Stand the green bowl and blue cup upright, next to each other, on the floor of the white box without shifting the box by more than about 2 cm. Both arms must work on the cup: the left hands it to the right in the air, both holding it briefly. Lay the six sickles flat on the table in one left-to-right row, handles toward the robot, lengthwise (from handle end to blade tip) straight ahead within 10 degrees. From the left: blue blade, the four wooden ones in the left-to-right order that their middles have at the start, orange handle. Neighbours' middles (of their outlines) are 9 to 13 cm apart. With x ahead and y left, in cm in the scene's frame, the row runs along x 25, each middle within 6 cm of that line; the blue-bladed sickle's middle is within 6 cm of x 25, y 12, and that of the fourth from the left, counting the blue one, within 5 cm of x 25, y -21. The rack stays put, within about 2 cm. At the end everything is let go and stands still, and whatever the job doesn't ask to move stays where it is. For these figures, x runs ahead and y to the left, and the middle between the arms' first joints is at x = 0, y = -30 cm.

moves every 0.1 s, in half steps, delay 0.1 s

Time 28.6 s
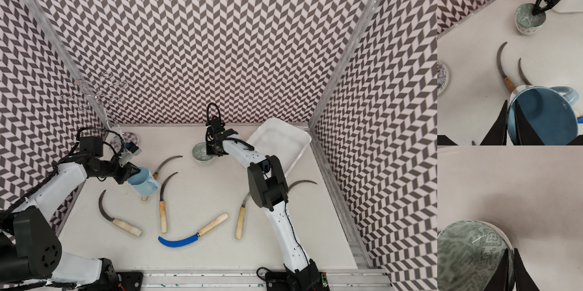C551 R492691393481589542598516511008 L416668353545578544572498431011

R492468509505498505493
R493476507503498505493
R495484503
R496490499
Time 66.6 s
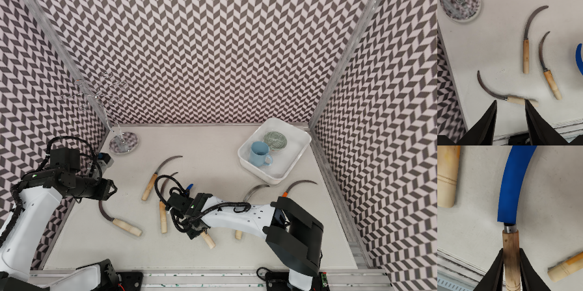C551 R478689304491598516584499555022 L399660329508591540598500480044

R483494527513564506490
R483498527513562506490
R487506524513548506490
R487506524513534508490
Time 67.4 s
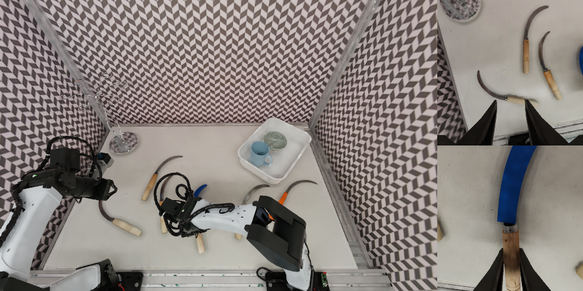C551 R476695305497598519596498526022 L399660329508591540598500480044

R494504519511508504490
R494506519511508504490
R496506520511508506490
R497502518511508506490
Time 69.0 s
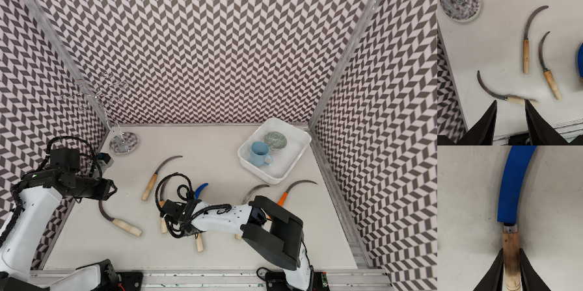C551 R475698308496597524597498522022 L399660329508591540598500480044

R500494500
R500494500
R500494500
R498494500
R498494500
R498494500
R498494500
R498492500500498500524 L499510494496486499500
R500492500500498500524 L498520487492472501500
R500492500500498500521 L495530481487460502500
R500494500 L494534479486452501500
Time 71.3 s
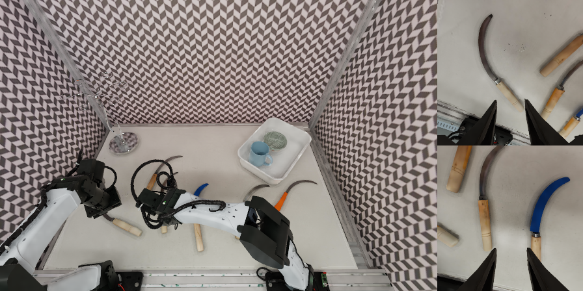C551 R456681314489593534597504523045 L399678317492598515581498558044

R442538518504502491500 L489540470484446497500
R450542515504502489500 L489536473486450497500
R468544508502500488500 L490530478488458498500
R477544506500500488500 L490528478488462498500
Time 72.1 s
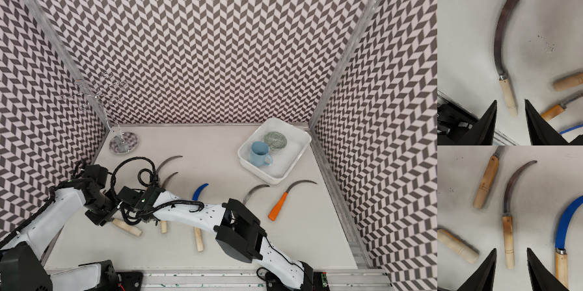C551 R441681319487591540597504522045 L398686313494600505555499583044

R494546499498500487500 L498524479491474494500
R494546501498500489500 L498526477489472494500
R494546501498500489500 L498526477489472494500
R496546497498500489500 L500520480491478496500
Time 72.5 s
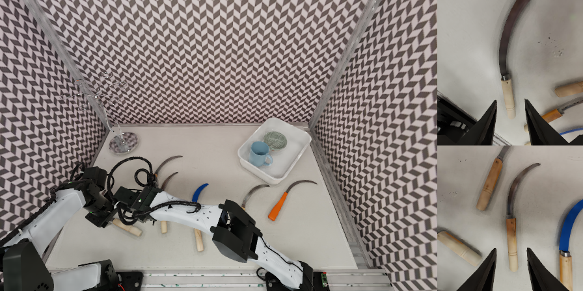C551 R440682320487590541597503522045 L397688312496600504545498589044

R499546496496500489500 L499514482490486498500
R503546494496500489500 L499510486492490499500
R503544494496500489500 L497508485492494499500
R503546494496500489500 L497508485492494501500
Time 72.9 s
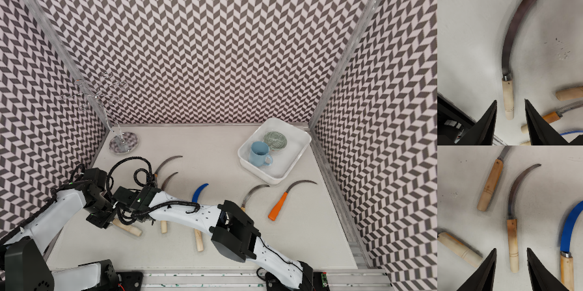C551 R439682320488590541597503522045 L398689311497600504541498591044

R503546496496500489500 L497508485492496501500
R503542494498500489500 L499508486492496501500
R503526496497500493500 L499506486492498501500
R500506498 L498504489494498501500
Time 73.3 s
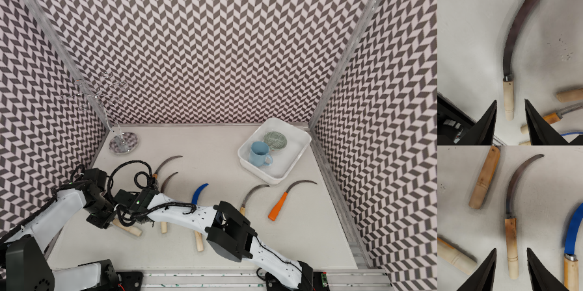C551 R440688319493592539597498522045 L398690311497600502539499592044

R498494502 L498502491
R498494502 L497500493
R500496502 L499500496
R500496502
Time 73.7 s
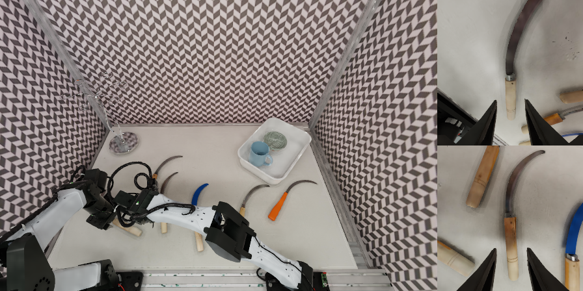C551 R440688319493592539598498522045 L398690310498600500539501592044

R500496502
R500496502
R500496502
R500496502
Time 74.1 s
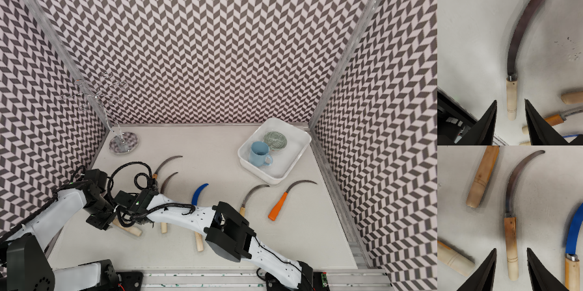C551 R440688319493592539598498522045 L397690309497600500539502592044

R500496502
R500496502
R500496502
hold
R497512506 L500514502
R494526509 L502528502
R494536513500498500500 L501536504
R497536507 L500526510
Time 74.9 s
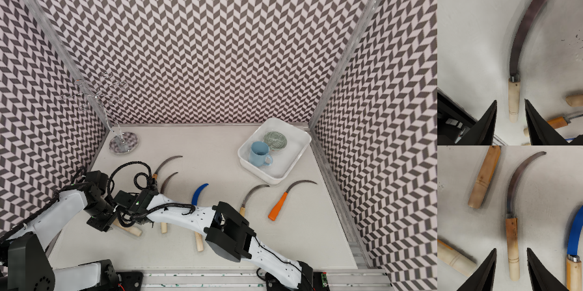C551 R438687320490591540598501522045 L398693308497600497538504592045

R501546508 L499520518506498501500
R503554505497496493500 L499518518508498501500
R503558505497496493500 L499520514
R506560503498496491500 L500520512
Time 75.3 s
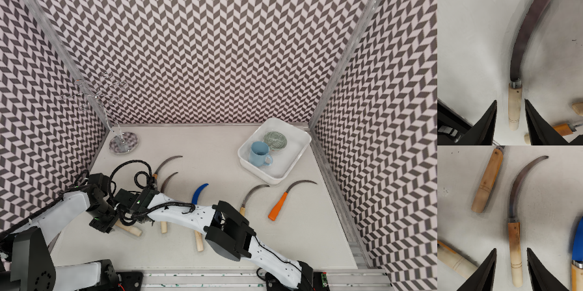C551 R438689322489591541598502522045 L398696308497600498537503593045

R504558503497496493500 L499518514
R504556503497496493500 L501520516
R504554503497496493500 L501518514
R504546501497496493500 L501512514
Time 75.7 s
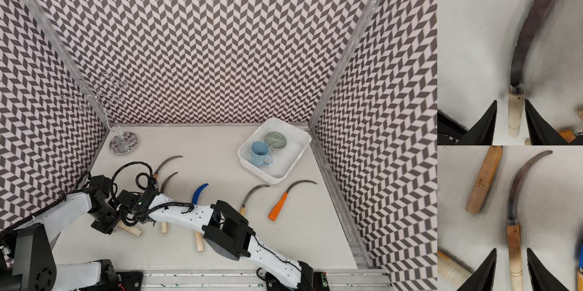C551 R437692322489591541597502522045 L398699308497600498537503593045

R504542499497496493500 L500506512
R507540497495496493500 L500502512
R507540497495496493500 L500502510
R507540495495498493500 L501502508
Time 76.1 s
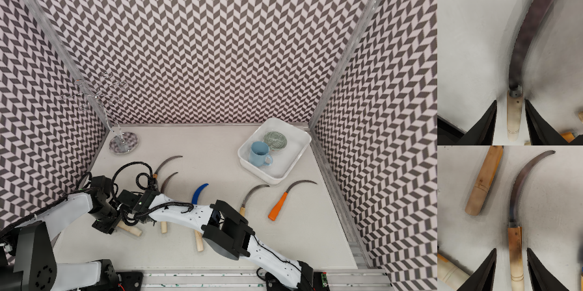C551 R437692323489590541597502523045 L398700309497600499537502593045

R507540495495498493500 L501502508
R507536493495498493500 L501502506
R505522495497498495500 L501502504
R500506498
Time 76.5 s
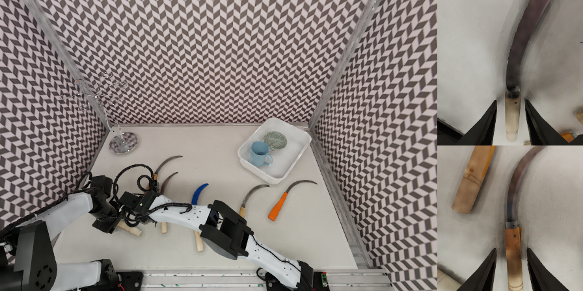C551 R438698322492592539597499523045 L398700309497600500537501593045

R498496500
R498494502
R500496500
R500496500
R500496500
R500494500
R500494500
R500494500
R500494500
R500494500500500500460 L500500500498500500460
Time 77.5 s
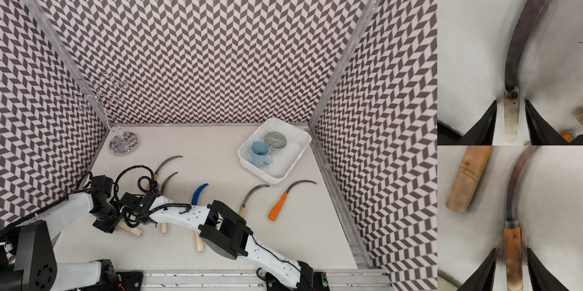C551 R438698322492592539597499524045 L398700310497600500537501593045

R500494500500500500460 L500500500500500500460
R500494500500500500476 L500498500500500500476
R500494502502500500478 L500498500500500500478
R500494502502500500478 L500498500500500500478
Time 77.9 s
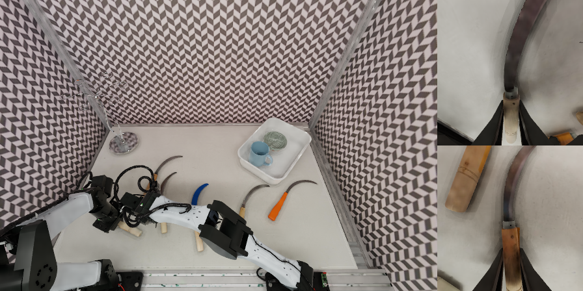C551 R438698322492592539597499524023 L398700310497600500538501593022

R500494502502500500478 L500498500500500500478
R500494502
R500494502
R500494502
R500496502
R500496502
R500496502
R500496502
R500496502
R500496502
R500496502
R501496504
R499496504
R500496502
R500496502
R500486502 L500478500
R502478502 L500458500
R502458500 L502446502500512500490
R500440498 L503444507502524498490
R510426490 L506456503502538498490
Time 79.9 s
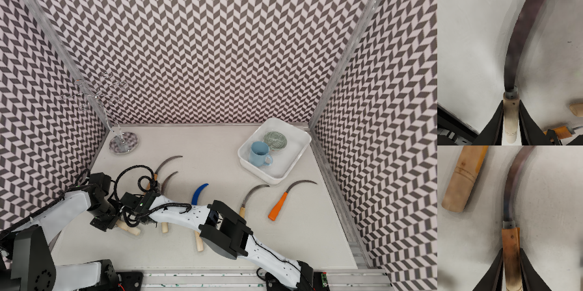C551 R440696323494592540597496523023 L397694310496600500540502592022

R526420480 L506464499500548498490
R546430470 L510468502500552498490
R558448464 L513468508502556498490
R557474458 L518472513504556499490
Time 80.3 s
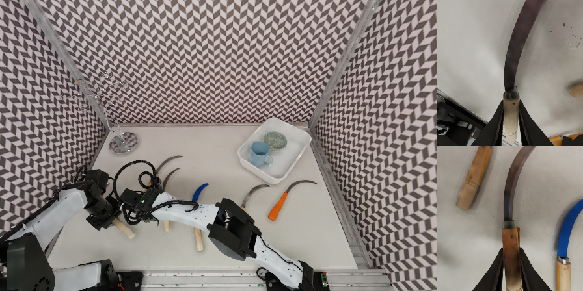C551 R447686320495592540597496523023 L398689309497600498559503581022

R549492456499498508490 L522476514504558499490
R541508457498498510490 L524488515505556497490
R536516458498500512490 L525496517507556497490
R518526467499500514490 L521508518507556497490
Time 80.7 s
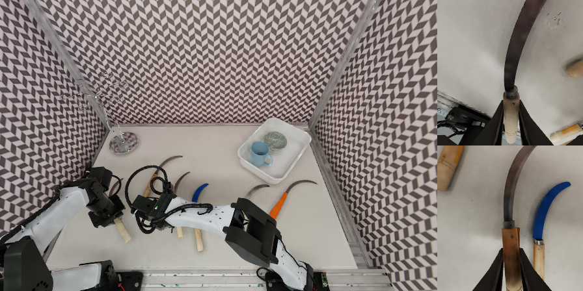C551 R459687314497592539597493524023 L401687309497600498578504562022

R507536475499500514490 L519514518507556497490
R491536484499500514490 L513526517507554495490
R484532489500500512490 L512536514505554495490
R479518492500502512490 L512542512505540495490
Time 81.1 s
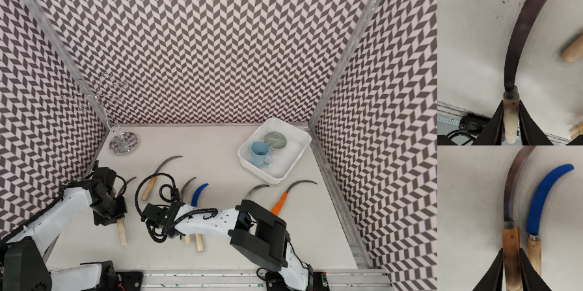C551 R463693311495592539597494524023 L403690310497600499591503541022

R479516492500502512490 L511540516507526495490
R485516491499500508490 L511536518507516495490
R490520488 L509530520509510496490
R492516488 L509522518507506495490
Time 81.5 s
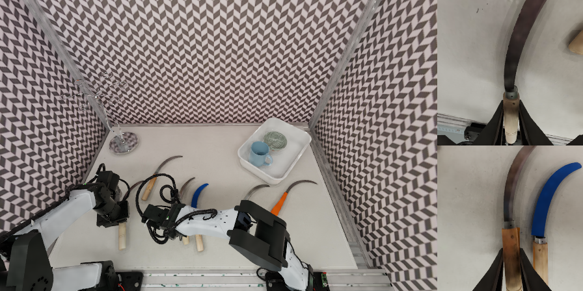C551 R461694312493591540597497524023 L403694310497600499595503532022

R492518488 L509522516507506495490
R494522489 L510522514507504495490
R494524489 L508526512505504495490
R494524489 L508524512505504495490
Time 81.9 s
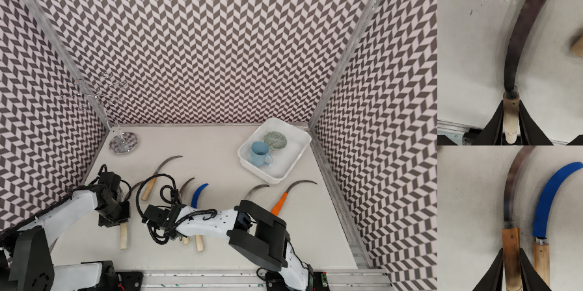C551 R461694312492591541597498524023 L403697310497600500595503531022

R494522489 L508518512505504495490
R494522489 L508514512507504495490
R496522487 L508510512505504495490
R496522487 L508508510505504495490
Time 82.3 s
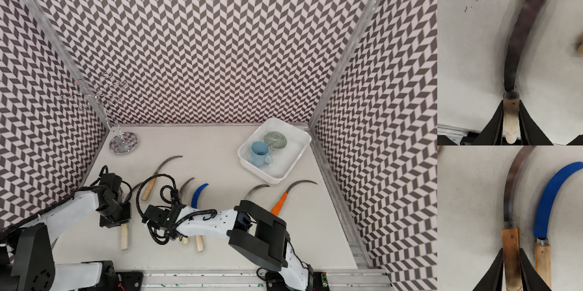C551 R461695312491591541597499524023 L403698310497600500595503531022

R496520489 L508508510505502495490
R496518491 L508508510505502495490
R499516494 L507506507503502494490
R501510496 L505504505
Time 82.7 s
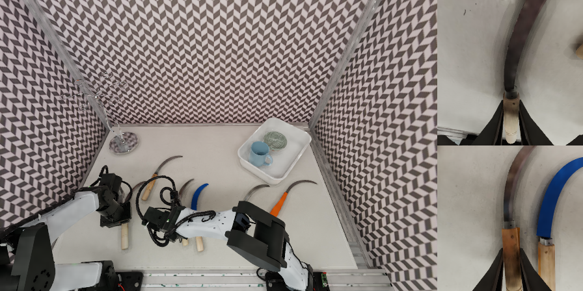C551 R460697311491591541597499524023 L404699311497600502595502530022

R501506496 L504502503
hold
hold
hold
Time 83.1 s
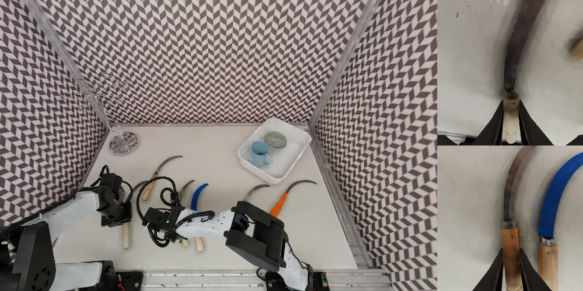C551 R460697310491591539597499524023 L404699312499600502596500530022

hold
hold
R500498500500500500523 L500500498500500500524
R500496500500500500523 L500498498500500500524
R500494500500500500520 L500496498500500500520
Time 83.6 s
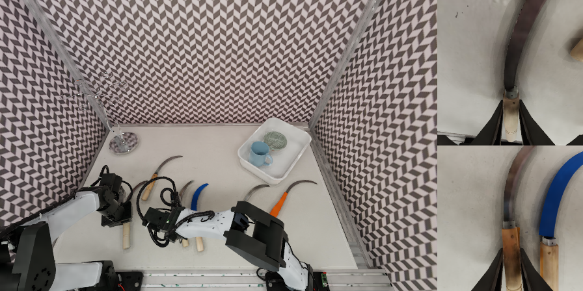C551 R460697310491591539597499524044 L404699312499600502596500530044

R500492500 L498492500
R506460501498504500500 L500466502502502502500
R512430500498508500500 L501440506502506502500
R538420501496514499500 L509428530508512501500
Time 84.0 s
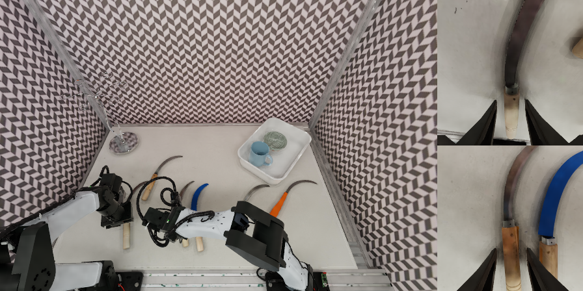C551 R461696310492592539597498523044 L404697311499600501596501529044

R566420504494518501500 L515430552512520502500
R583430503494520501500 L521446551507522503500
R599458502490522498500 L524468557506524503500
R606482501489524496500 L525484564506522503500
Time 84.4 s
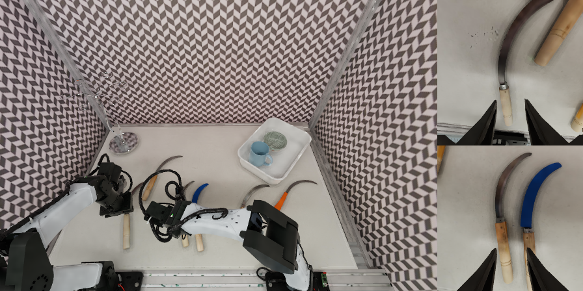C551 R469686311494592538599501515044 L407687320499600508598499520044

R602496499489522496500 L522494567507522503500
R600496498490522498500 L522494577511522504500
R596492499492522501500 L524494588516524503500
R592490499491522502500 L526494592518524503500
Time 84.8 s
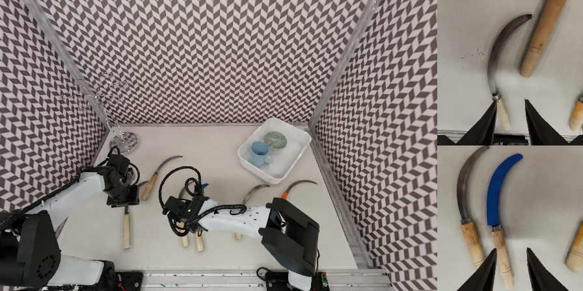C551 R485688311501594533600498504044 L411688329500600508600500508044

R589490500493522503500 L526496592518524501500
R591494501491520502500 L527496595518524501500
R589494500491520502500 L528496593518524501500
R585496502493520505500 L528494591518524501500
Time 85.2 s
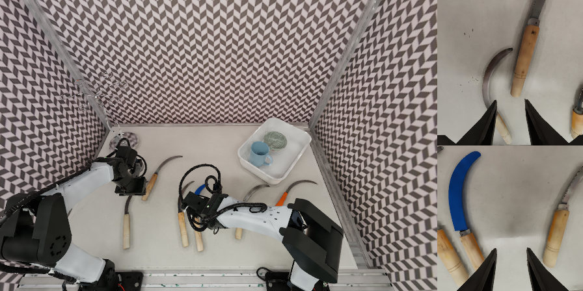C551 R500688311505595529600497492044 L415689341501599513600500497044

R575496500493516505500 L525494582516522499500
R564496496495514505500 L523494573516518499500
R551494497495510503500 L520494565514516499500
R539494497495508503500 L521492553513514498500
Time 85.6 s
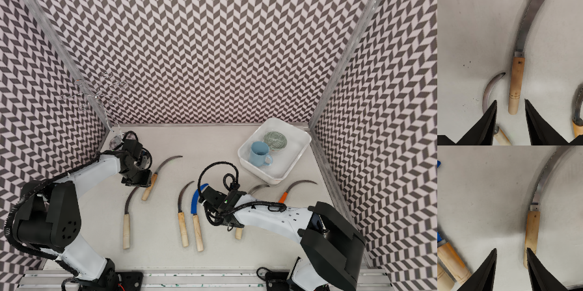C551 R510689312507596526598498482044 L417690350502598518599500488044

R535494498497506504500 L518492548511512498500
R531494496 L517492542510510500500
R529494495498502502500 L515494537508508499500
R525494497 L516494535508508499500
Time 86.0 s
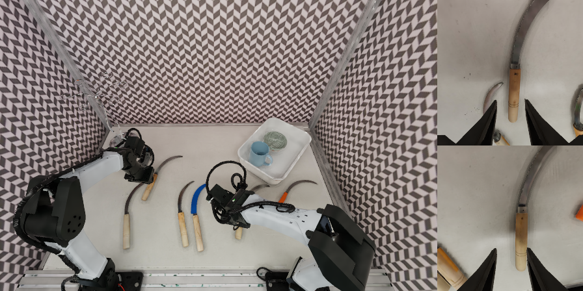C551 R515689312507597525598499478044 L419690354503598519599501484044

R525494498498502502500 L514494535509506498500
R525496497 L512492535509506498500
R523494496498502502500 L514492535509506498500
R517492495 L513492531509506498500
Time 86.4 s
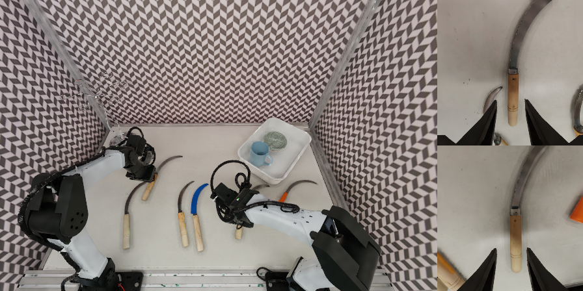C551 R518690312507597524597499476044 L419690356503598520598500481044

R511492494 L510494524508504499500
R509492494 L509494520506504499500
R509494494 L509494520506502499500
R509494494 L509494520506502499500
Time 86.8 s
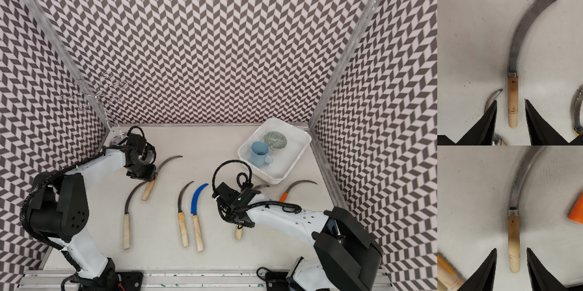C551 R518690312507597524597499476044 L420690357504598521598500480044

R509494494 L509494520506502499500
R507494495 L507494518506502499500
R505496497 L504494513
R505500497 L503496507
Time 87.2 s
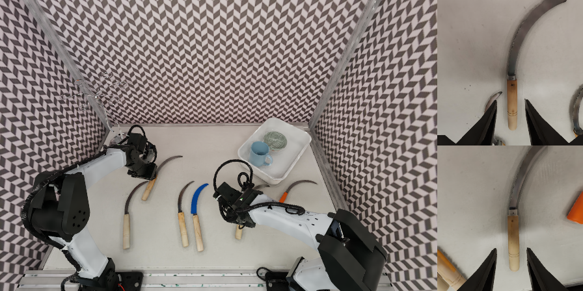C551 R518689312505597524597501476044 L421690359504597523598501480044

R505502497
R505500497
R502500498
hold
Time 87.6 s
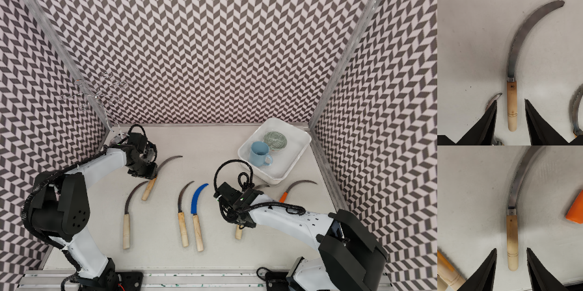C551 R519689312506597524597500476044 L421690359504597523598501479044

hold
hold
R498514489 L501518504
R497526481 L502530509
R496532477 L504540509500498500500
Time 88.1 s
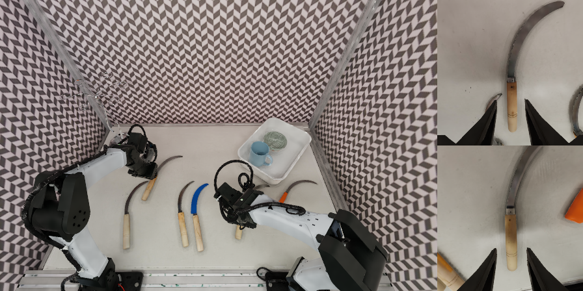C551 R520691310508597522597498477044 L421691360504597524598501479044

R490528490 L503538507
R485522503505504505500 L504532503
R486520512505504505500 L500530498
R490524512504504503500 L499530494
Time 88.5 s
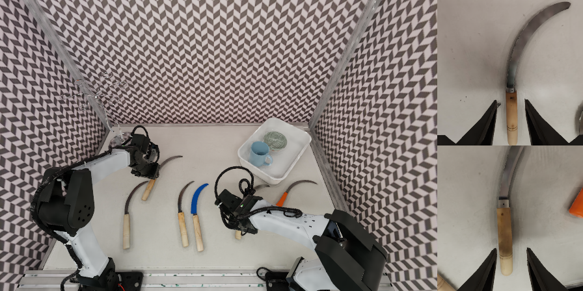C551 R520694308507597522597498477044 L422695363505597525598501479044

R492526511 L499530492496496499500
R494528509 L499530492496494501500
R494528509 L500530490496494501500
R495522507 L498526487496496501500
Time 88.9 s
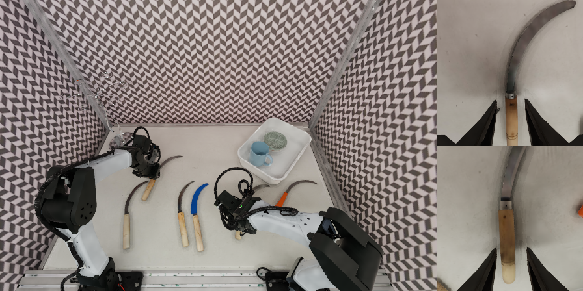C551 R520697308507597522597499477044 L422697364505597525598501479044

R495516507 L496522487496496501500
R495510507 L494516487496496501500
R495510505 L494516487496496501500
R497510504 L493516484494496501500
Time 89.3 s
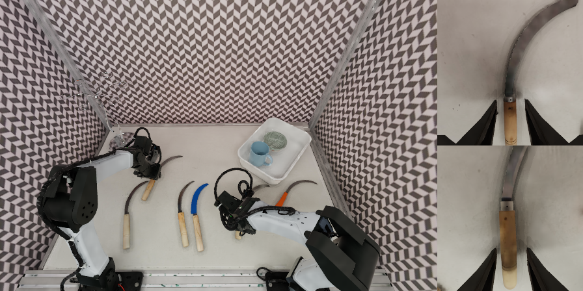C551 R519698309506597523597499477044 L423698364505597526598501479044

R497508504 L495516485494496501500
R500504502 L494514487496496501500
L494508491
L497504495
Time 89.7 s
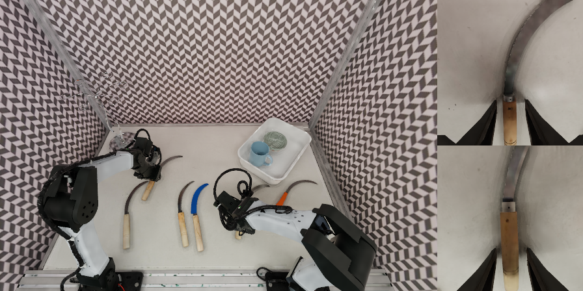C551 R519699309506597523597499476044 L422700362505597523598500480044

L498498502
hold
hold
hold
R502500500500500498460 L498498502500500500460
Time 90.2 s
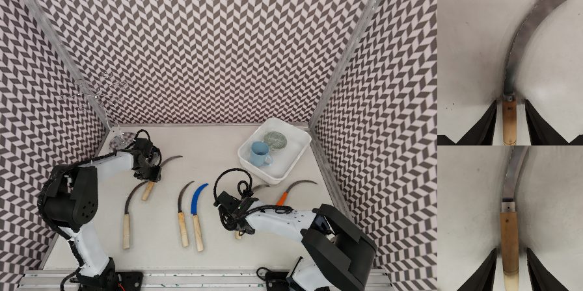C551 R519699309506597523597499476044 L422700362505597523598500481044

R502500500500500500460 L498498502500500500460
R502500500500500498476 L500498502500500500476
R500500500500500500478 L502498500500500500480
R500500500500500500478 L502498500500500500480
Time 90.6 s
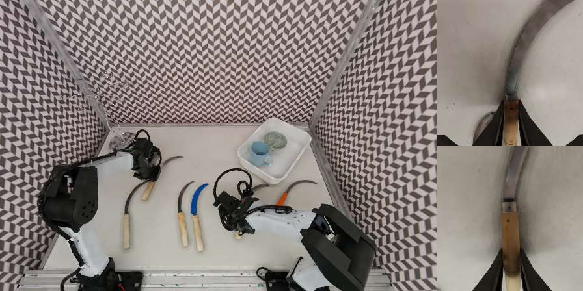C551 R519699309506597523597500476023 L422700362504597523598500481021

R500500502500500500478 L500498500500500500480
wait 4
R501484486 L500476500
R500470469 L500454498
R498444443500490500490 L505428472500490500490
R496420424502478500490 L510406447502480498490
R482420434504472503490 L514412423506474499490
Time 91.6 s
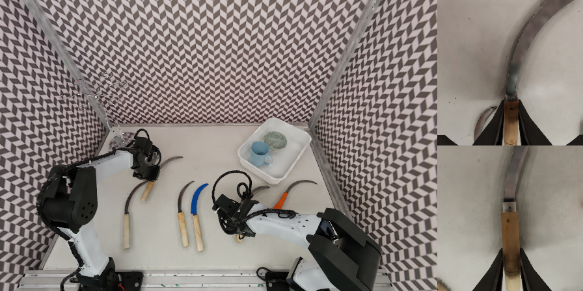C551 R518694303505597523598500481023 L423695359504598521599500484021

R473432448502472500490 L515438407504470501490
R465444467500474498490 L512472405500470502490
R447454490502472500490 L507492406497468504490
R434464506502470500490 L507492410501468504490
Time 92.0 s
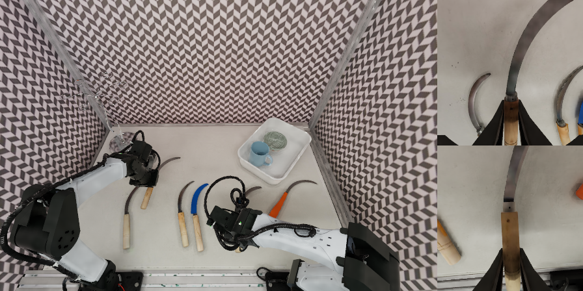C551 R513686296501597524600500496023 L426688344501598522600499496021

R428476513502468500490 L505486418506468503490
R423484518502464502490 L505484420506468503490
R419488520501462504490 L505486420506466503490
R416490523501462506490 L505490420506468503490
